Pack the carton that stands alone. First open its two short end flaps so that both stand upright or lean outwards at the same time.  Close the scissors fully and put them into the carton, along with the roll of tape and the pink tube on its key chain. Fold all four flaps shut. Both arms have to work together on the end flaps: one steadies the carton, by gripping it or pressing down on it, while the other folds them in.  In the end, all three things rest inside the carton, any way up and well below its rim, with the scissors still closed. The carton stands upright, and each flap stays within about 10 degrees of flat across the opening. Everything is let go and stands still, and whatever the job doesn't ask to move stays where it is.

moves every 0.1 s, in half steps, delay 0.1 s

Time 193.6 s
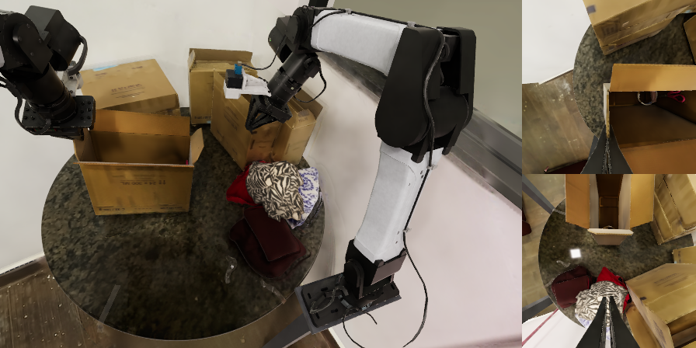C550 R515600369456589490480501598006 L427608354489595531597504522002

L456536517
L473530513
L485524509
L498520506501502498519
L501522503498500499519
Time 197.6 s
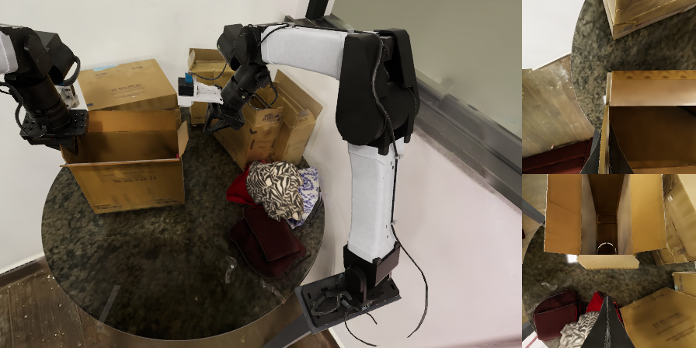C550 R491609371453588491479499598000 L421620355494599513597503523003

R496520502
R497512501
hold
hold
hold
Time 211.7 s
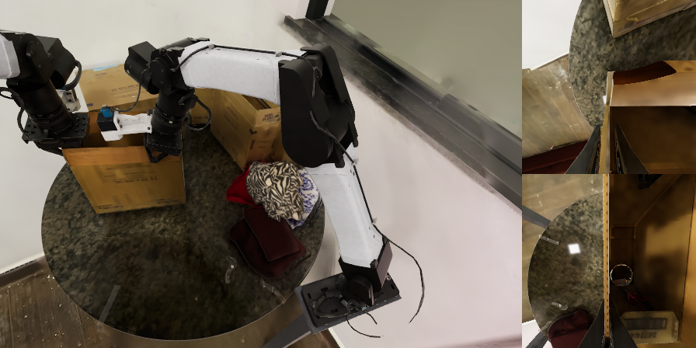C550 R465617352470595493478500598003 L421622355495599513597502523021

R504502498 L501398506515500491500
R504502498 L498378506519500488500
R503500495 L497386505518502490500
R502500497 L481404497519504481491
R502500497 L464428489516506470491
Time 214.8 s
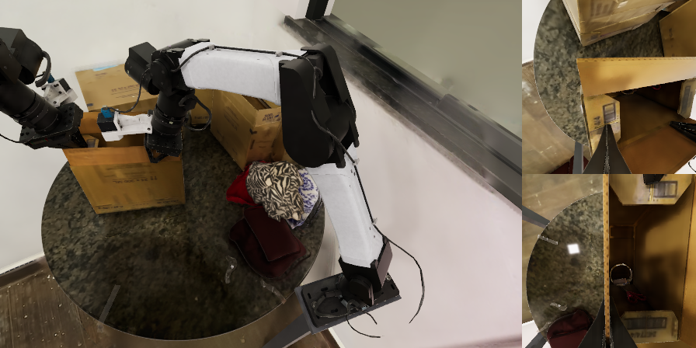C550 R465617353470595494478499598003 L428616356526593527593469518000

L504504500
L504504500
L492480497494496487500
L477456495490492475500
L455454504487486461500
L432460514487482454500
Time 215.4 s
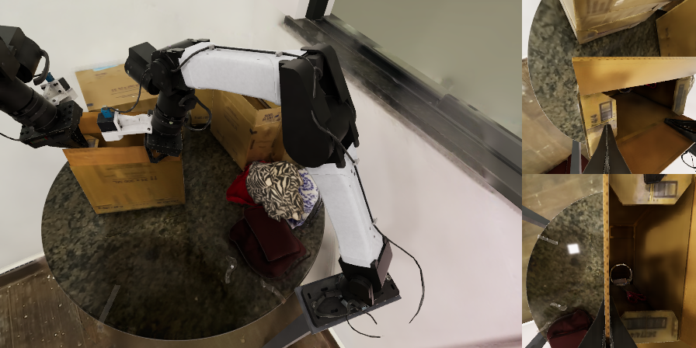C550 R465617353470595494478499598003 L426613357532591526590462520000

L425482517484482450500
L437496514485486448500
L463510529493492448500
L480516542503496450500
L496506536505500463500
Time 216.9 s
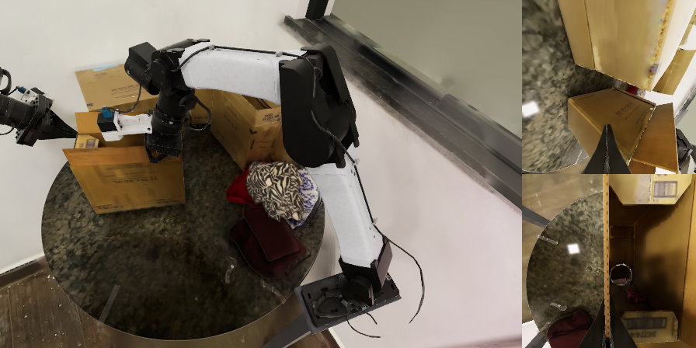C550 R465617353470595494478499598003 L417626375566569528561428533000

L537430512509502496500
L512412503511498498500
L499400497511498498500
L502396485511498498500
L506396475509498496500
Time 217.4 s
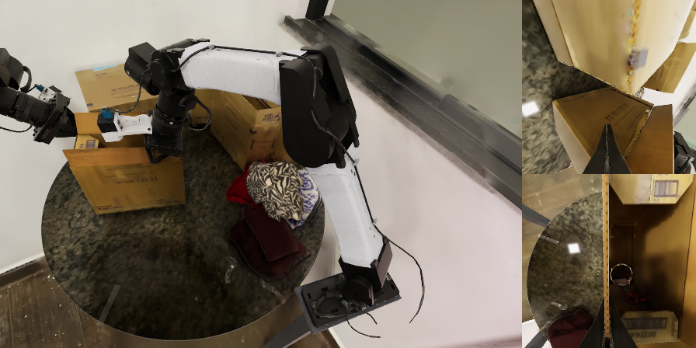C550 R465617352470595493477500597003 L422622375566570528562428531000

L511406464508500495500
R498500503 L515414465507500497500
R498500503 L514432464504500500500
R498500503 L515448462504500505500
L514462464502500508500
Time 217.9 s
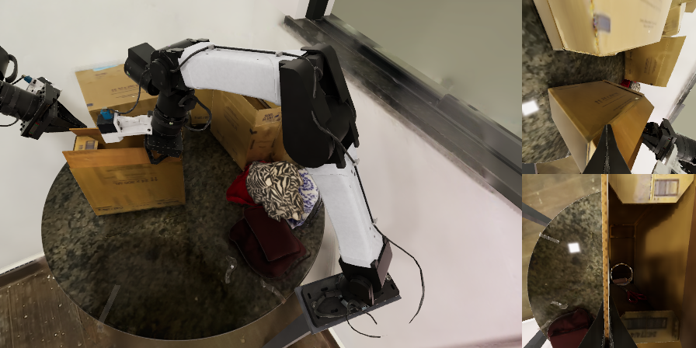C550 R465617352471595493477500597003 L424614369566570528562428532000

L511470467501500513500
L507478474500500514500
L502482482502500515500
L496478491506500513500
L494480494505500510500
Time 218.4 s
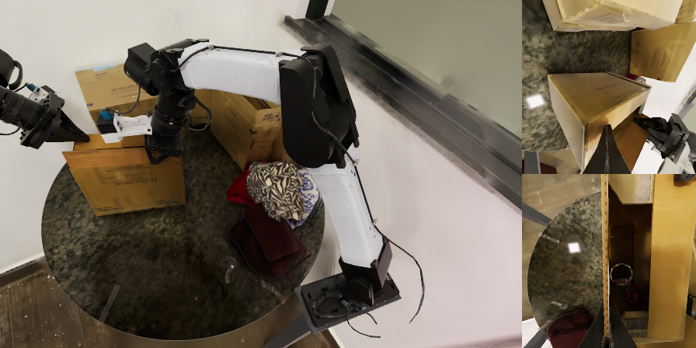C550 R465617352471595493477500597003 L427615362562574525566433534000

L494486494504500509500
L494488494502498511500
L495494492500498512500
L495500492499498513500
L495504492497500512500
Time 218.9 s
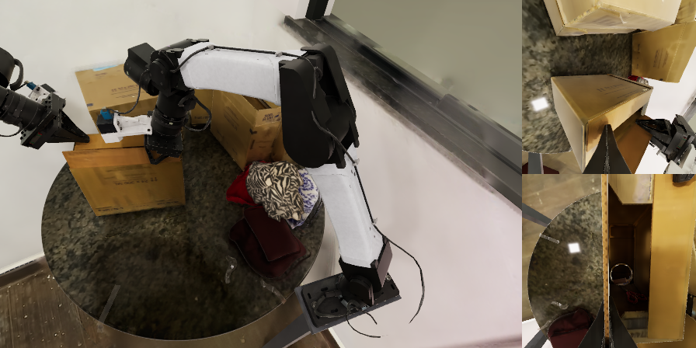C550 R465617352471595493477500597003 L427615362559576527569435532000

L495504492496500510500
L496504491495500508500
L496502491496500507500
L498502489496500507500
L498502489496500507500
L498502489494500506500
L496502491494500506500
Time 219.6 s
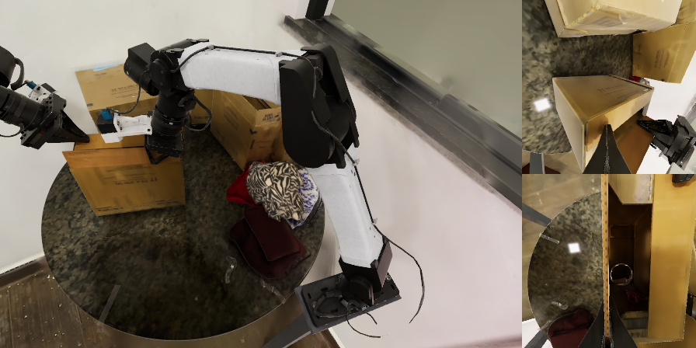C550 R465617352471595493477500597003 L427615362558577527570436532000

L495502492495500504500
L495502492
L495502492
L497502493
L497502493
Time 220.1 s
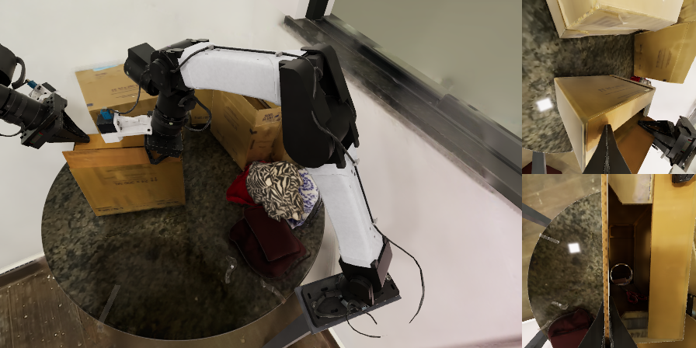C550 R465617352471595493477500597003 L427615362557578527571437532000

L497502493
L498502496
hold
hold
R500500500500500500540
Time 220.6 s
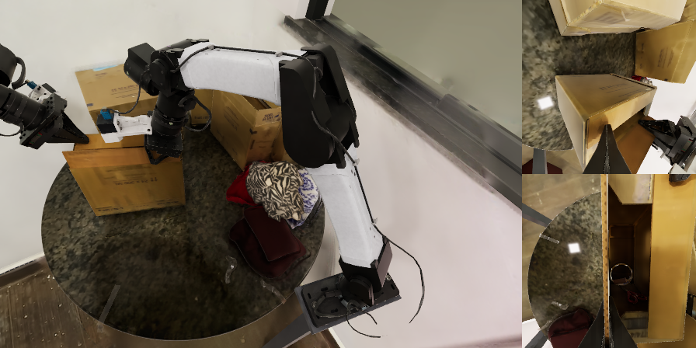C550 R465617352471595493477500597003 L427615361557578526571438533000

R500500500500500500540
R503500499500496500525
R504500498
R505500496
R505500496
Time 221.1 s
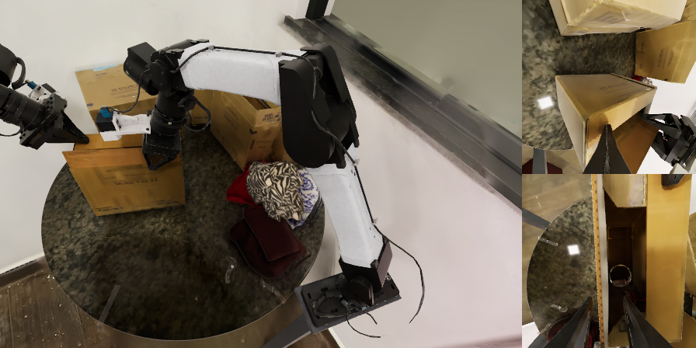C550 R464617352469595494479499598043 L427615361557578526571438533000

R504500498
R504500498
hold
R500478500497500508500
R499456502494500517500
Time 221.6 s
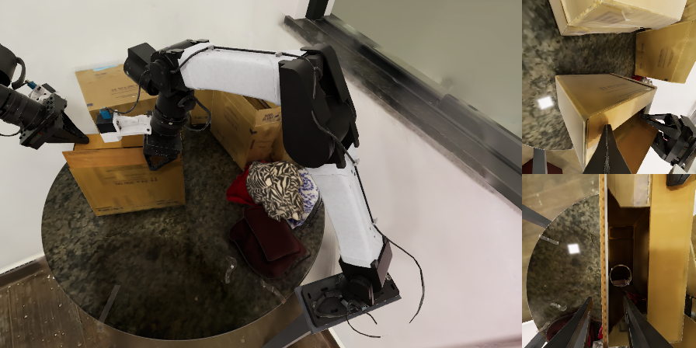C550 R464617352469595493477500597043 L427615361557578526571438533000

R495442508495500523500
R493432515496502526500
R487444527499502521500
R483462534500500514500
R480478542504500509500
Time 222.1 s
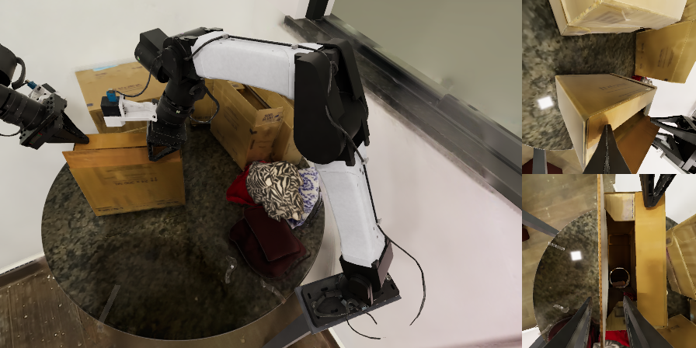C550 R464608355459591491477500597043 L427615361557578526571438533000

R482498543
R487528539501502498500
R491542537502504497500
R494548532504506498500
R495550527505506496500
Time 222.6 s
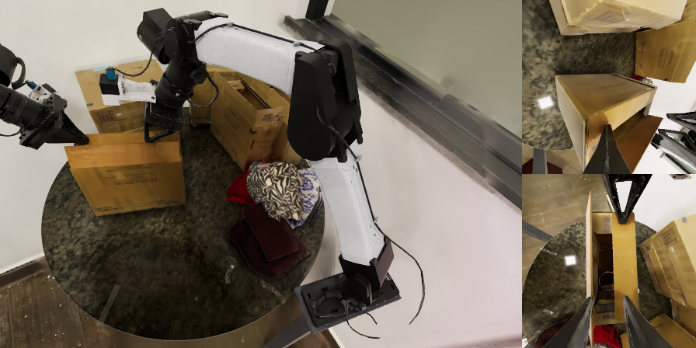C550 R461606361455589494478496597043 L427615361557578526571438533000

R495548523505506496500
R497548524505506496500
R498550522505506496500
R499550521505506496500
R499548521505508496500
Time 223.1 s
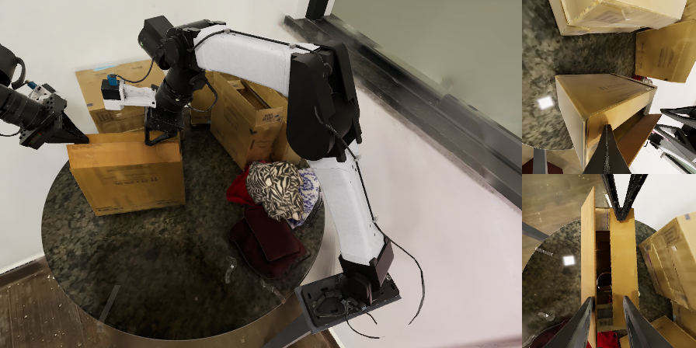C550 R461609362454589495478494597043 L427615361557578526571438533000

R499546521507508497500
R499542521507508497500
R499534521507508497500
R497522519507506497500
R498518518506506499500
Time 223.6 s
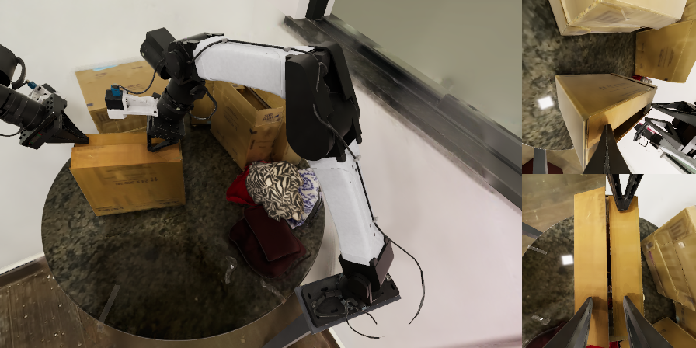C550 R461613363455589497479493598043 L427615361557578526571438533000

R499518516504506498500
R499518513504506498500
R500516514502506497500
R500516512502506497500
R502516508500504496500
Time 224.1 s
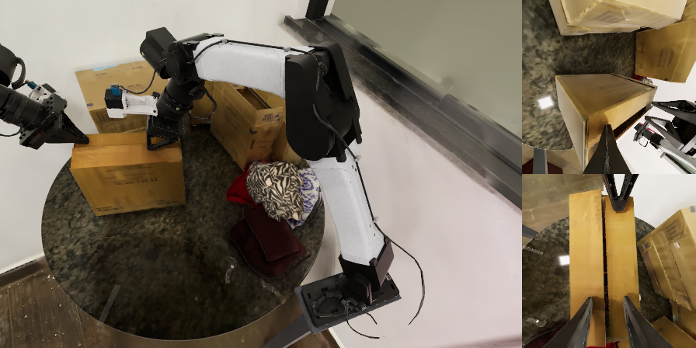C550 R461614364454589499480491598043 L427615361557578526571438533000

R501516506
R501512503
R500506500
hold
R499502502
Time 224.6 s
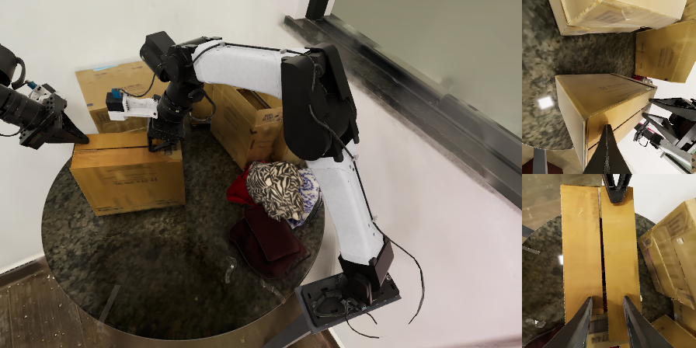C550 R461616365456590500481491598043 L427615361557578526571438533000

R499508502
R500508500
R500508500
R501508498
R501508498
R502508497
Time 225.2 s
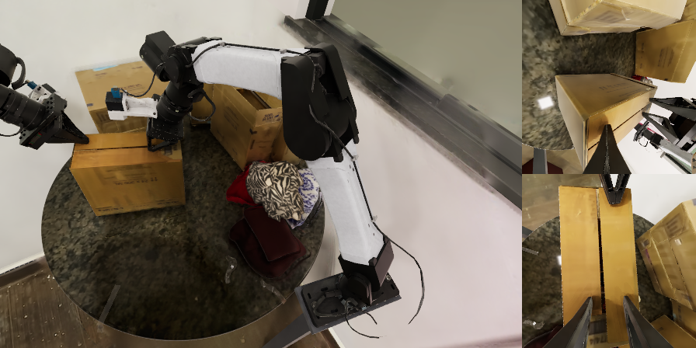C550 R461616365455590500481490598043 L427615361557578526571438533000

R502508497
R502508497
R502508497
R502508497
R512474496492498497500 L497478493505510510500
R521440492483494497500 L493454489508522521500
R543418492483494497500 L486436474510526532514
R563406486483496501500 L483418468517528537508
R584418475487498501507 L485410457525520535519
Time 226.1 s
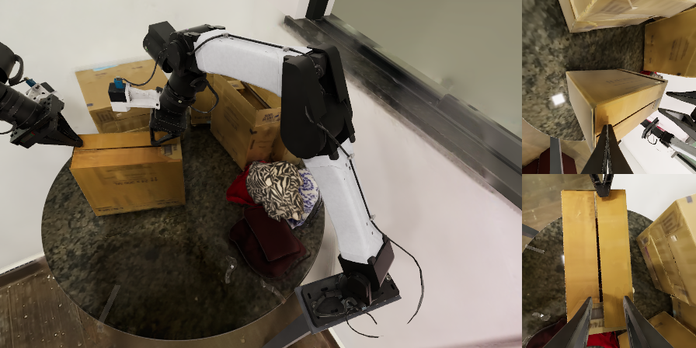C550 R465612367458591495482497598043 L424615356548586518582449527010

R589414468491498506507 L481404448532512532512
R570408471500498512500 L485414457532506525509
R561406479504498517500 L480422468536504525519
R557414481505498515500 L476432478536500525518
R554424482505496515500 L477440476534500521510
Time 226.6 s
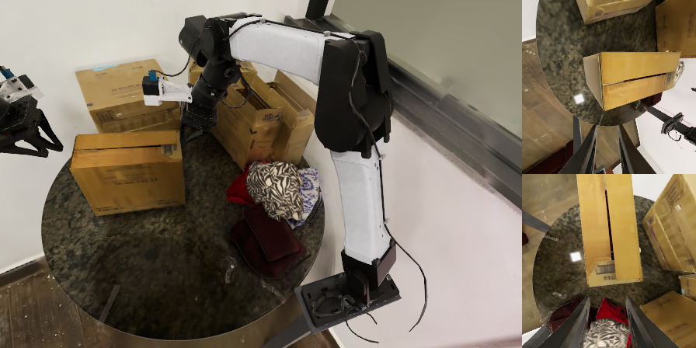C550 R481606364460591492486503599050 L421606341534592520590463521033

R535432486505496515500 L484440499533500516500
R527436487505496515507 L482440510534500514518
R522438483506496513507 L484446511533500511518
R525440483504496512500 L485448505530498509510
R522436488506496513500 L486444510530498509500
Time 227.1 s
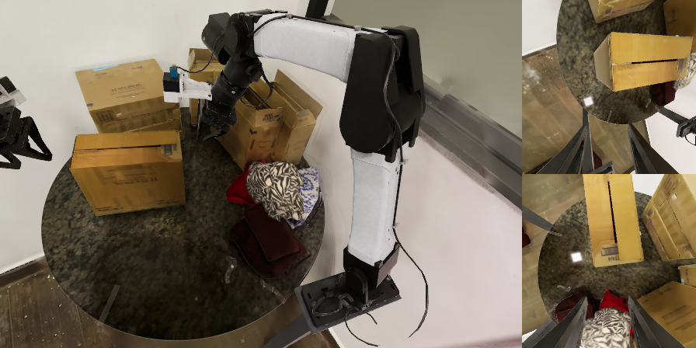C550 R490603363459591492488503599057 L418603331523594524594473519055

R519438488506496513500 L488444519531500508500
R517442485504494512500 L490450520529500507500
R515446481504494512500 L491452518527500505500
R513446482504494512500 L493452519528500504500
R515446481502496511500 L493450519528500504500
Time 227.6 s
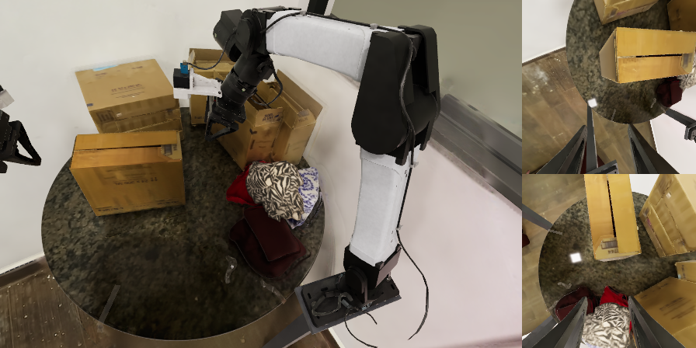C550 R494601364458590493489502599057 L417601328517595527596477518055

R510444485504496512500 L494450525528500504500
R505448484504496512500 L495452530528500501500
R502450482504494509500 L497456534526500500500
R499452483504494509500 L499458535524502499500
R498452485505494510500 L500458533524502499500
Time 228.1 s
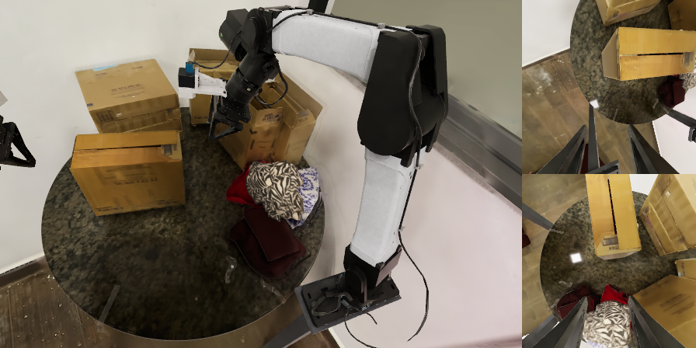C550 R495600364458590493489502599057 L416600327515595528596479518055

R497450486505494510500 L500458533524502499500
R498454489505496510500 L501460532523500498500
R498468492503498507500 L503466525518500497500
R497484498 L504478519512502496500
R496496502 L501486513507500497500
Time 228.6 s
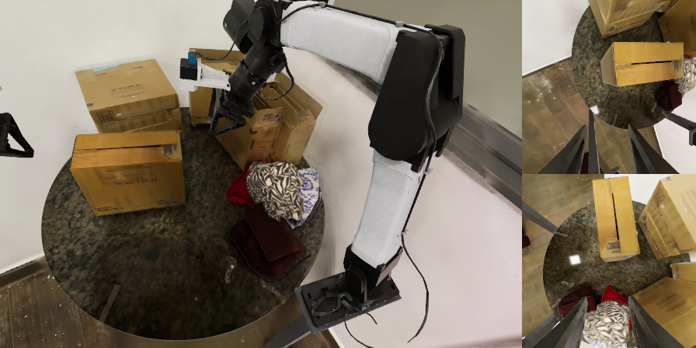C550 R495594362454589494487500599057 L416596330515592536596478516055

R497500505 L500492507
R497502505
R498504503
R499506502
R499506502
R498504503
R501504503
R501504503
R499506502
R499506502
R499506502
R501506503
R501506503
R500506500
R500504500
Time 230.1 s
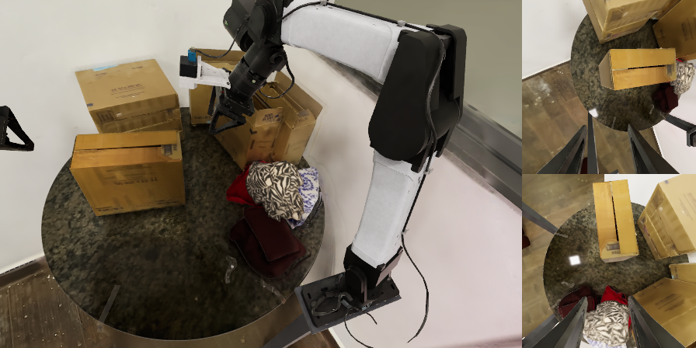C550 R495593362453588494487500599057 L416594331516591539596476515055

hold
hold
hold
hold
hold
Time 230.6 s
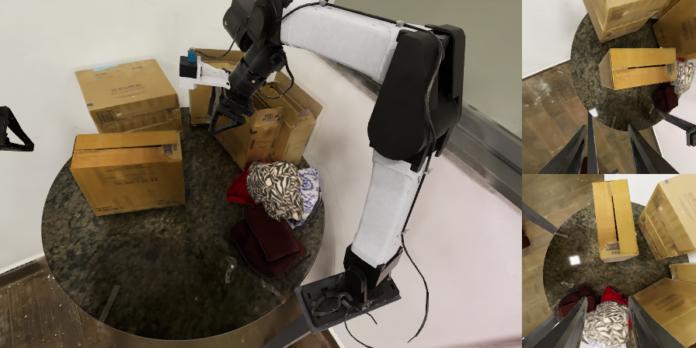C550 R495594362453588494487500599057 L416594331516591539596476515055

hold
hold
hold
hold
hold
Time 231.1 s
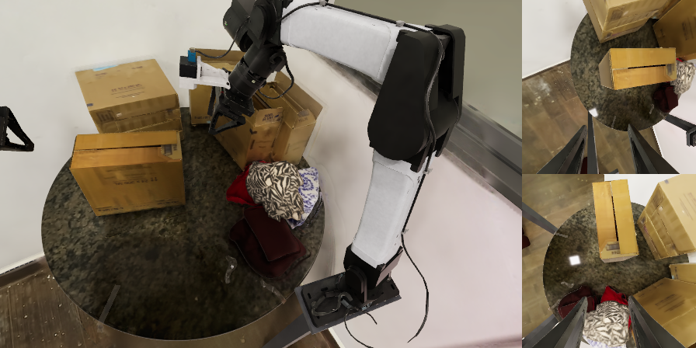C550 R495594362453588494487500599057 L416594331516591539596476515055

hold
hold
hold
hold
hold
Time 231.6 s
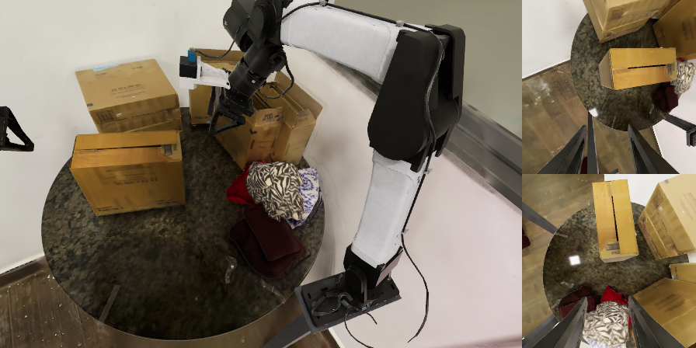C550 R495594362453588494487500599057 L416594331516591539596476515055

done
